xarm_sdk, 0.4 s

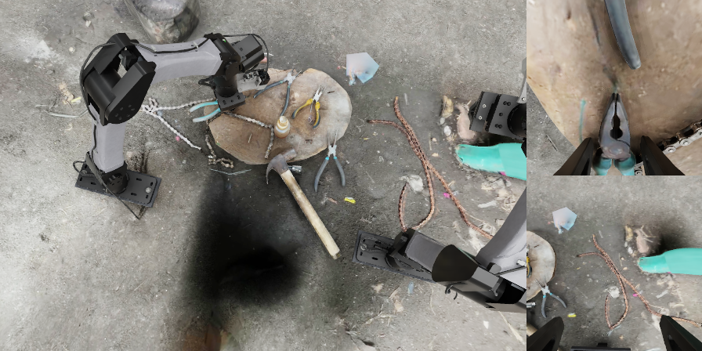R 274 -409 316, 45 2 -89, 3 -100 0, 92. L 294 152 13, -1 1 -100, -81 -59 0, 45. Camera -97 -49 979, 21 6 -98, 26 -97 0
right.set_servo_cartesian([274.2, -409.0, 315.6, -179.8, -27.1, 1.6])
right.set_gripper_position(850)
left.set_servo_cartesian([293.6, 151.9, 13.5, -179.8, 0.9, -53.7])
left.set_gripper_position(420)

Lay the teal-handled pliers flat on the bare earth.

right.set_servo_cartesian([274.2, -408.9, 315.7, -179.8, -27.1, 1.6])
left.set_servo_cartesian([293.1, 150.4, 24.3, -179.9, 0.6, -53.9])
left.set_gripper_position(0)
